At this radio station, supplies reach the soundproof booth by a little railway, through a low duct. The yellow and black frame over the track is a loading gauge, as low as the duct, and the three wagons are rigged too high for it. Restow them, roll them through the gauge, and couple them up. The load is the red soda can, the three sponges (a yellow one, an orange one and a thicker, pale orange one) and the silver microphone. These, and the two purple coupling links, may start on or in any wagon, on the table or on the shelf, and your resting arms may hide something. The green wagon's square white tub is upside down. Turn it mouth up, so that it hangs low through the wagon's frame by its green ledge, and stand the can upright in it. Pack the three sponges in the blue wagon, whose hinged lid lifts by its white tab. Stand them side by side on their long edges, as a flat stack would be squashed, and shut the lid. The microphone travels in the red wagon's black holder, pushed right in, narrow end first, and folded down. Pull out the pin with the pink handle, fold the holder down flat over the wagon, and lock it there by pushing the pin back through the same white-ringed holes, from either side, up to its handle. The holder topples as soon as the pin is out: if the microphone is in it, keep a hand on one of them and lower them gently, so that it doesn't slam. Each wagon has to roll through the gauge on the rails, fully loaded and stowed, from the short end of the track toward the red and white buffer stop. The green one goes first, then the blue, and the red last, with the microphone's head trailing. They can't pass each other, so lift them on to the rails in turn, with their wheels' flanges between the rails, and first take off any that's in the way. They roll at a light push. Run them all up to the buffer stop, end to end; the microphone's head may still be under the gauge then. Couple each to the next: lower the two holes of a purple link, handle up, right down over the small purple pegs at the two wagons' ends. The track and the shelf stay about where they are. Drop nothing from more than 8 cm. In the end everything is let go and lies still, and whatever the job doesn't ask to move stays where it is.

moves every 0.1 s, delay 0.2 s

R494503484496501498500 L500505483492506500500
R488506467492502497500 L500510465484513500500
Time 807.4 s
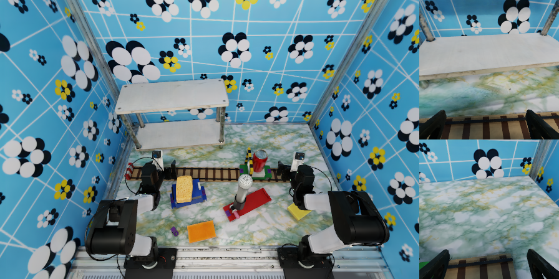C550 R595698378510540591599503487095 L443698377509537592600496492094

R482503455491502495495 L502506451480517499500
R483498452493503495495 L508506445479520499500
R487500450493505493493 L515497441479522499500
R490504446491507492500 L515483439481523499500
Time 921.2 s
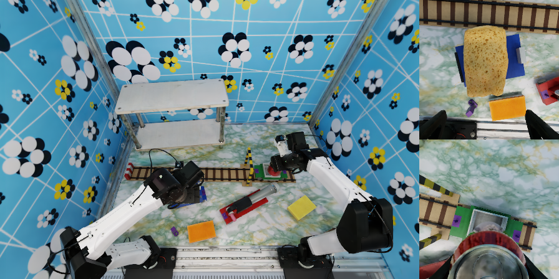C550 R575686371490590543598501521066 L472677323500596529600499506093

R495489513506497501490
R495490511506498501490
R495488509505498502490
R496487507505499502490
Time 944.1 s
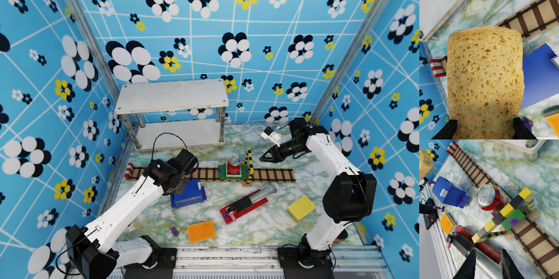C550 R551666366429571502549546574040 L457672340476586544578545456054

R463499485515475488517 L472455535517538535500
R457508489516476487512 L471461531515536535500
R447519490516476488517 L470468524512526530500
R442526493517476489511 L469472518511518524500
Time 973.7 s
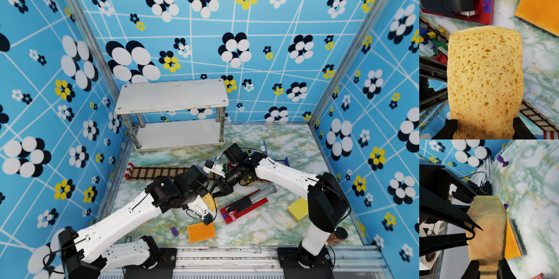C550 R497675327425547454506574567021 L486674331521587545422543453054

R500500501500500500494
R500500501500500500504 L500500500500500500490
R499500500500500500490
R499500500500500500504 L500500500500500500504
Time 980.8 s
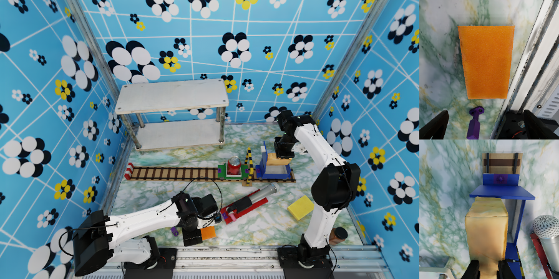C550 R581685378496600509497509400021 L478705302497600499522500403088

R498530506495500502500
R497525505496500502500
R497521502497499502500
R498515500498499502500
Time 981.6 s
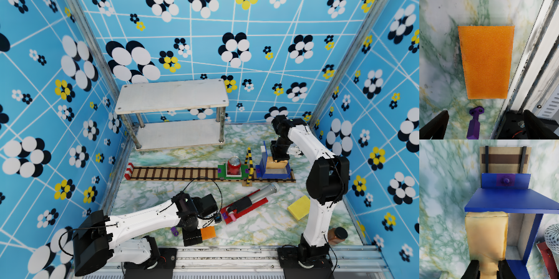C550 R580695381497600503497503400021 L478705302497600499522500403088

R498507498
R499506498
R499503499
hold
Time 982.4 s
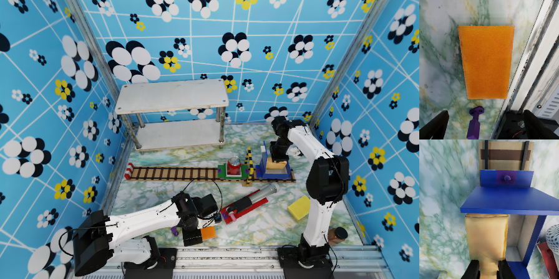C550 R580696381495600502498502400021 L478705302497600499522500403088

hold
L506511503501500497500
L512522506503500494500
L509532504502500495500
L506534503501500497500
L504527502501500498500
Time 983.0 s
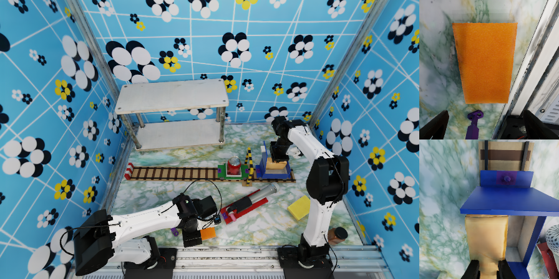C550 R580696381495600502498502400021 L477711302496600499522500403088

L503521502500500498500
L505511503
L506504504501500497500
L507500503501500497500
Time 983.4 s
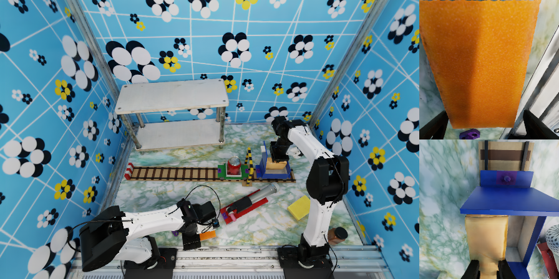C550 R580696381495600502498502400021 L476719301494600498522499403088

L506500503
L505499502
L504499502
L504499502
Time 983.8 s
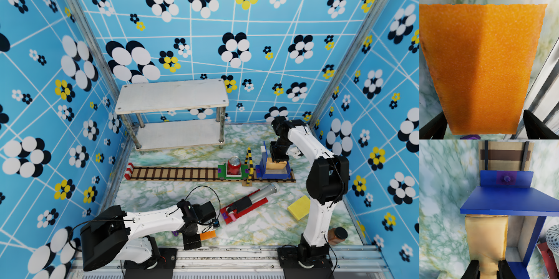C550 R580696381495600502498502400021 L476720301495600498522499403088

L503499501
L502499501
L502499501
hold
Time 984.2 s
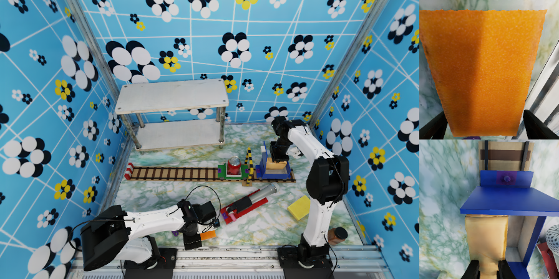C550 R580696381495600502498502400021 L477720301496600499522499403088

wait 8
L501499500500500500460
L500500500500500500460
L500500500500500500476
L500500500500500500492
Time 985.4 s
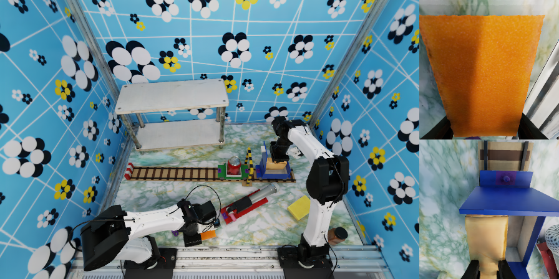C550 R580696380495600502498502400021 L477720302497600499522499403054

L500500500500500500493
L499500500500500500493
L500500500
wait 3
R501500500500501500520 L493487497499501503490
R501500500500501500520 L486475494498501506490
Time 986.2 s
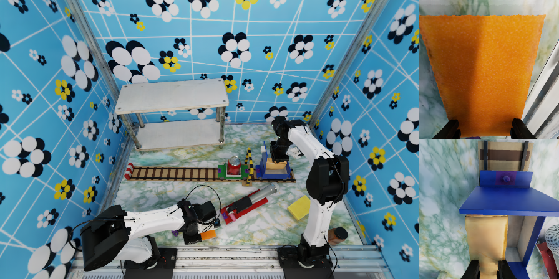C550 R580696380495600502498502400021 L477720302497600499522499403054

R501501500500500500513 L493462502503503504490
L500457510508504501490
R501500493497500500500 L505460521514509500490
R502499487494500499500 L507465528520513501490
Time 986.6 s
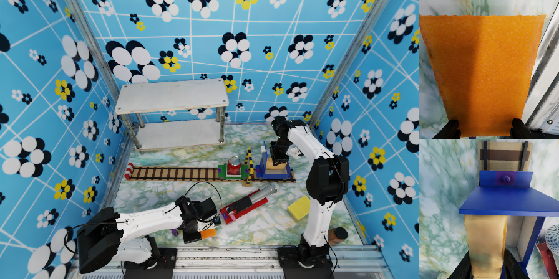C550 R580697380495600502498502400039 L478710303497600500521501402054

R501486492496496500500 L515462536527519500490
R499472499500492501500 L524455543533522498490
R499456508508482504486 L532446550537524495490
R499447512514473506486 L538441553540524493490
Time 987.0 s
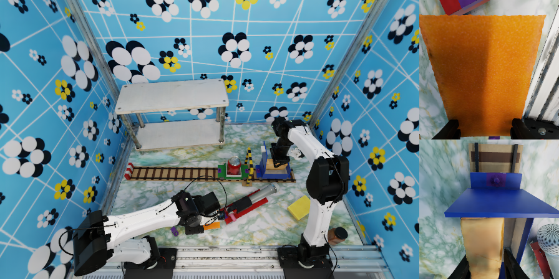C550 R580695378495600497500497400039 L484699312501598520506520402054

R497443504517464508491 L540438553541524492490
R494435497522458509500 L542436552541524491490
R487430491526453511500 L538436550539522491490
R483431487528451511500 L535436548538519490490
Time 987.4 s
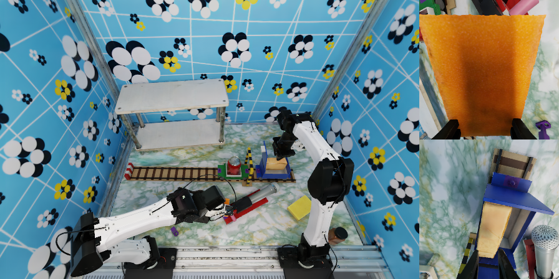C550 R581684381489599506526508404025 L494684326516585549485552416054

R477442484527450510504 L530439544535516490490
R474450484527449510500 L528442539532514490490
R469454484527449510505 L520453533526510492490
R466454484529450511500 L513463529521507493490
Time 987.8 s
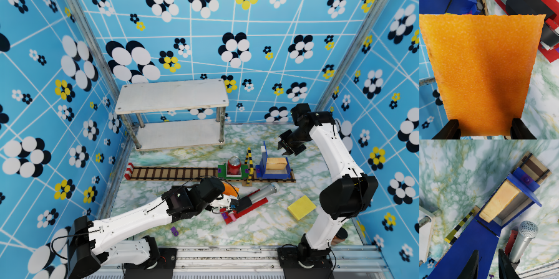C550 R577666375474595518562531428028 L503671337532567567474574438054

R462454482531450511505 L509474519515504494490
R458455480532450511500 L508482510510503494490
R453458478533450511505 L507488504507502494490
R450461477533451512500 L505490503505501494490
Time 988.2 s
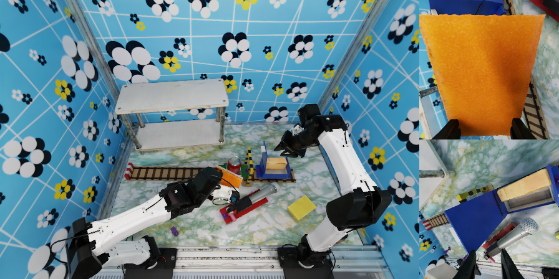C550 R568657368457588521582548468034 L505665344537557574471582451054

R444464474532450512500 L504491502504500494490
R442466473533451512500 L504490502504500494490
R439470471531453513505 L503490502503500495490
R439473468530456513505 L502491501503500496490
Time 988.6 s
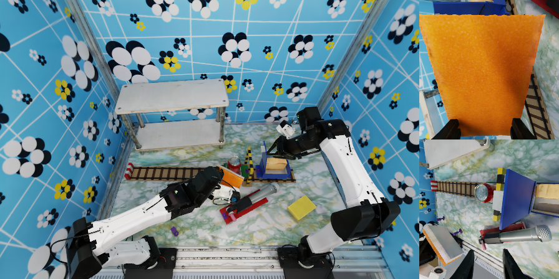C550 R554651359441580515581556517036 L505664344539555574472584453054

R443475472527462513505 L502494501502500497490
R448476476525467513500 L501497500
R454480477520472512500 L500500500
R457485474516475511500
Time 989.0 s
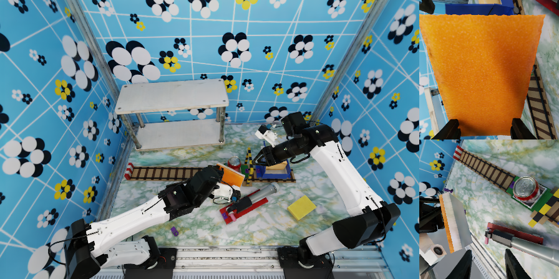C550 R538650348433574503563555555043 L506662345541551576475586455054

R469484481513482510500
R480482489511489510500
R489478496510494510500
R492478497509495509500
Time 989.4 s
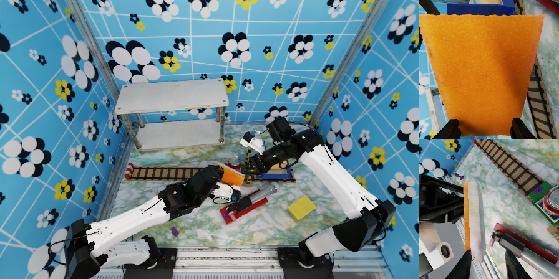C550 R529652342431572495550553568043 L506662345541551576475586455054

R492478497508495509500
R492479497508495509500
R493481497507496508500
R495486498505498505500
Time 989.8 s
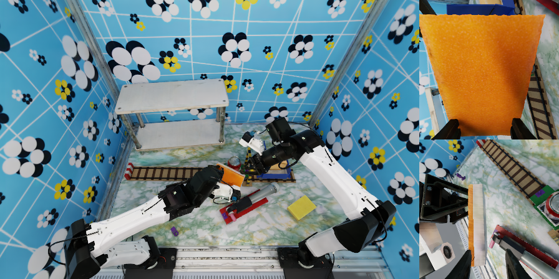C550 R528650342429570496547552571043 L506662345541551576475586455054

R497493500503499503500
R498498501
hold
hold
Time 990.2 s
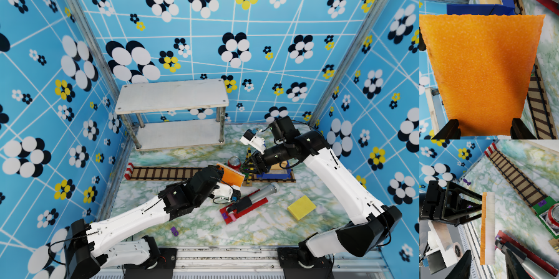C550 R527646341425566498543551574043 L506662345541551576475586455054

hold
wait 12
R492508503502502498500
R484513506505504498500
R478519505504504498500
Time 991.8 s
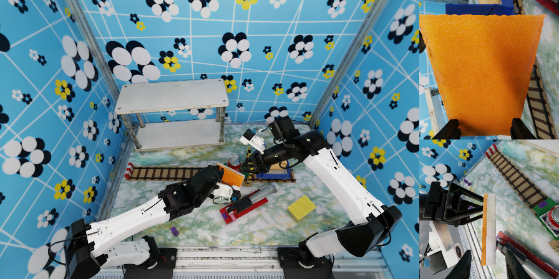C550 R527646341425566498543551575043 L506662345541551576475586455054

R479519506503504499500
R483514506503503500500
R486513504502501500500
R491508504
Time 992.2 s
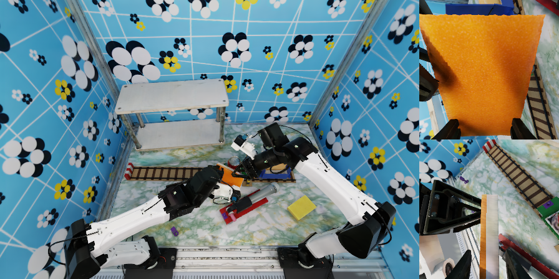C550 R520654340427569498545549574043 L506662345541551576475586455054

R495504504
R498503505
R499504505
R499504504
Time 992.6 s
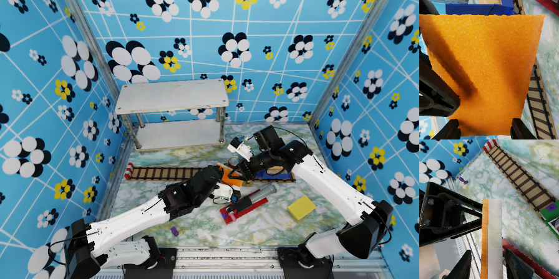C550 R518655340427569499545549575043 L506662345541551576475586455054

R499504504
R500504503
R500503502
R500503502
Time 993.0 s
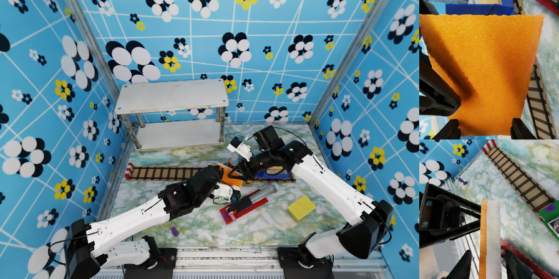C550 R518655340427569500545548575043 L506662345541551576475586455054

R500502501
hold
hold
R500500500500501500463
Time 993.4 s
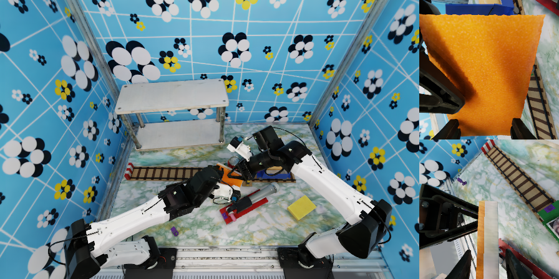C550 R518656341427569500545548575043 L506662345541551576475586455054

R500500500500501500463
R500500500500500500484
hold
hold
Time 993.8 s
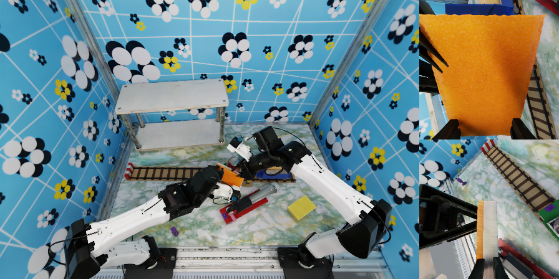C550 R517656341427569500546549574011 L506662345541551576475586455054

hold
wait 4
L501500500500500500520
L500500500500500500520
L500500500500500499514
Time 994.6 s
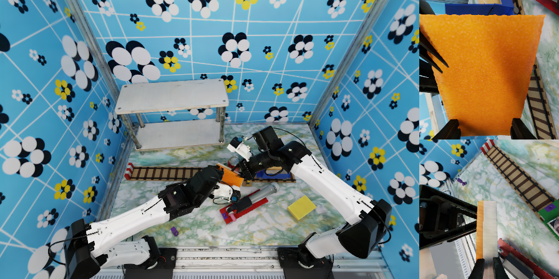C550 R517656341427569500546549574010 L506662345540551576475586455059

hold
hold
hold
L496504499498498502500
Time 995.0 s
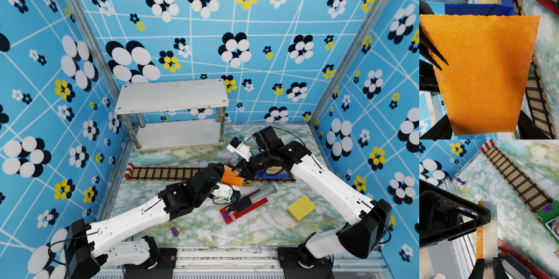C550 R518656341428569501546547575010 L506663345540552576474586455073

L491509499497496504500
R501500496499498500500 L485499488497496502500
R502501492500496499500 L481487479498495499500
R517503488501494498500 L489477472497495491500
R532505485503492497500 L500473470496495484500
R546505483504492497500 L521491479490494481500
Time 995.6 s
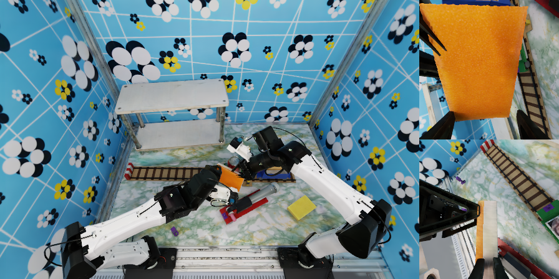C550 R518657340429570499545546577010 L502660339540552576477585453073

R554503482506492497500 L537506487485492478500
R553503478508488497500 L552521492481490477500
R551506475508484496500 L563527492479490475500
R556509477508483495500 L568527491479490472506
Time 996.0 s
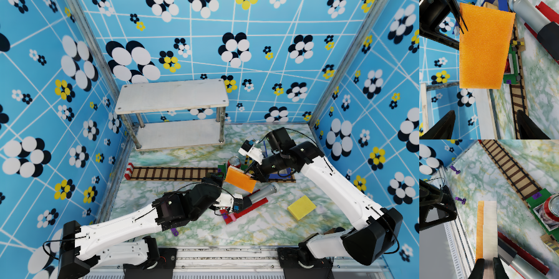C550 R534659339432573502544539581010 L511664332545555570492581442073

R562511481509483495500 L570523490478489470506
R567512486510483495500 L572520489478490468505
R566512489511482495500 L575518489477490467500
R563514497511481495500 L575519488477490467500
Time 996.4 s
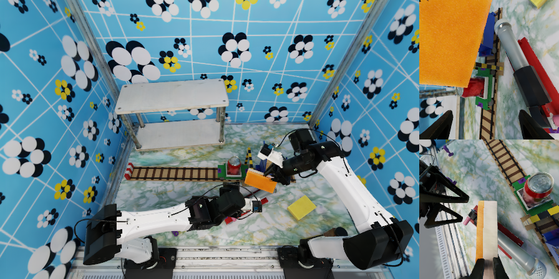C550 R554662338437577504539527588010 L529680329549561562512566426079

R561516506511481495500 L576520488477491468500
R556516518512481495500 L576521487477491469505
R550516524512481496500 L575522487477491470505
R533517533509480499500 L574525487478492472500
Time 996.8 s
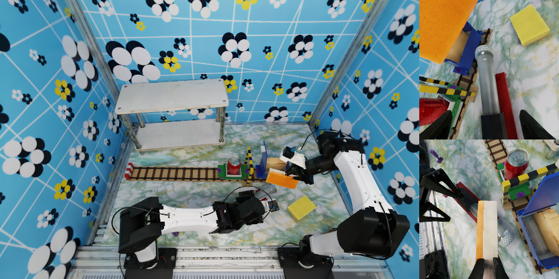C550 R576667344440580509530512595010 L549694325557561554533543416082

R519518540505481501500 L571528486479493474500
R503515538503484502500 L563524488481494477500
R493511533501487503500 L555519489483494479500
R482506524501489503500 L548514490487496483500
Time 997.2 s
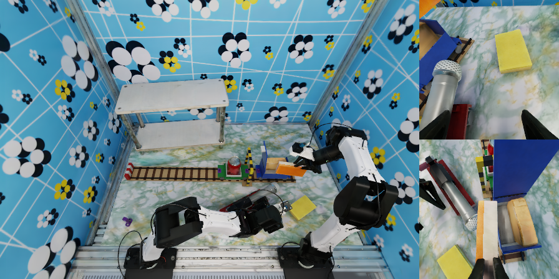C550 R587674360440580507515502599010 L569708321565559547547518414084

R478503521500490503500 L544514491490497486500
R482501509498494504500 L531509492493499490500
R489499501497497504500 L519504494496500494500
R495498494496500504500 L511498496498500496500
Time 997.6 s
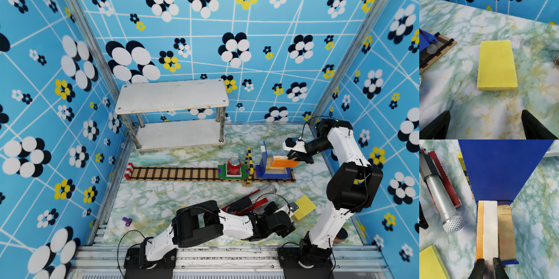C550 R582677369440580504503497600010 L580715319570556544553502415084

R495497493496500504500 L510496497499501496500
R495497494496500504500 L510496497500501497500
R495497493496500504500 L510497497500501497500
R496497493496500503500 L508499497
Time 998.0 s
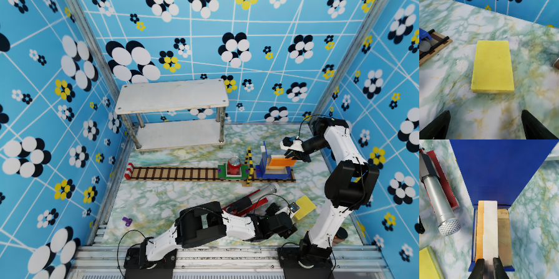C550 R582677369440580503502497600010 L581715318571555544553499415084

R497498494496500503500 L504502497
R498499495497500502500 L501504499
R499500497 L500502500
hold
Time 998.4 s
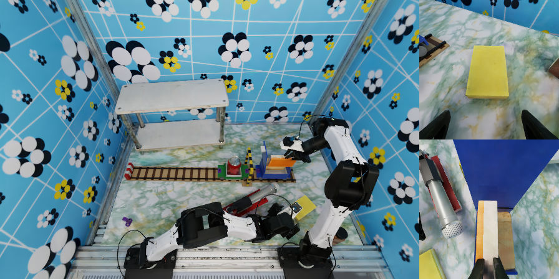C550 R581677368438578501502500600010 L583715318572554543553498415084

hold
hold
hold
R497504503500501499500
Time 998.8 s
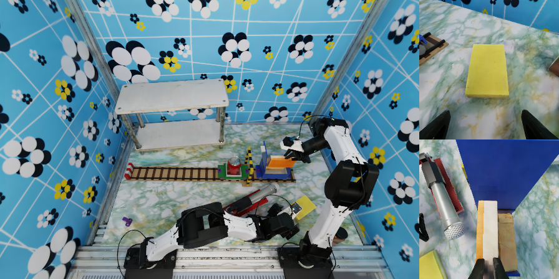C550 R580676367437578501502501600010 L583715318572554543552498415084

R493507506501501498500
R492512506
R492517505501500498500
R495519504
R499520506503501498500
R500524506503501498500
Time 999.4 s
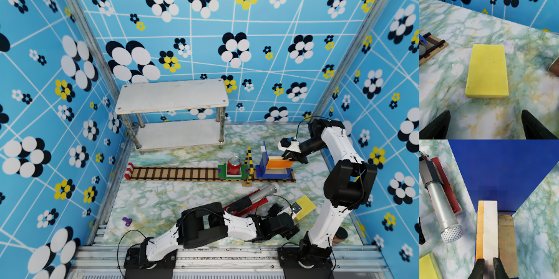C550 R578680368437578500501501600010 L583715318572554543552498415084

R500527505502501498500
R500526505502501498500
R500527506502501498500
R500528505
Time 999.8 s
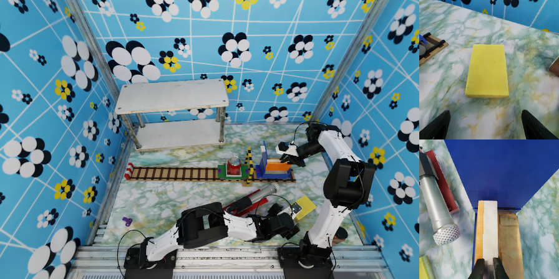C550 R578687368438578501501500600010 L583715318572554543552498415084

R500529504
R499526502499501499500
R499522501
R499516502
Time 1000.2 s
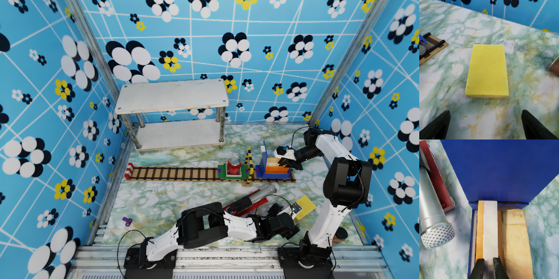C550 R578694368438578500502501600010 L583715318572554543552498415084

R499510501
R499506502
R499506501
R499506501
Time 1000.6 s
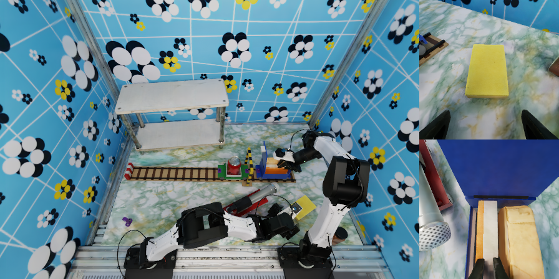C550 R578697368438578500502501600010 L583715318572554543552498415084

R499506500
R499505500
R500505500
R501504500
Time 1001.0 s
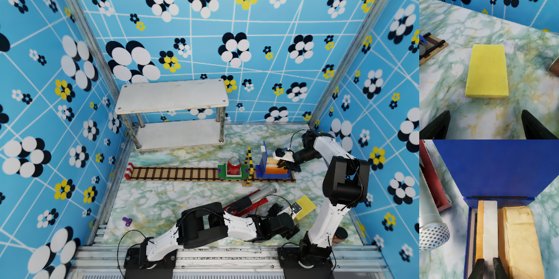C550 R578697368437578501503501600010 L583715318572554543552498415084

R502504500
R502504500
R503504499
R503503499
